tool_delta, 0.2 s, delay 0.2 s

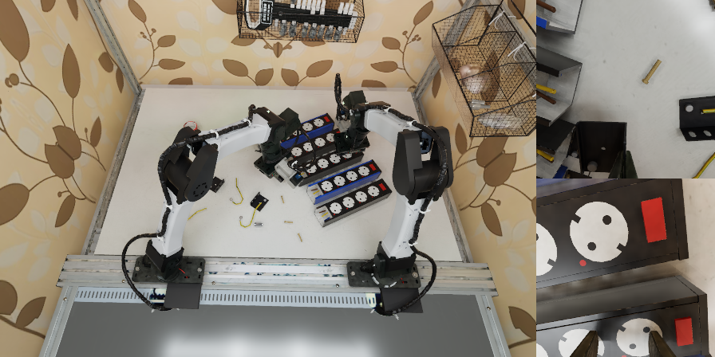R 258 825 578, -4 98 18, 97 0 23, 40. L 22 813 479, 12 99 -6, -71 4 -71, 2. Camera 884, 0 87 50, 100 0 0

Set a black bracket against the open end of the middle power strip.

R498500506500499500499 L516484518490506539498
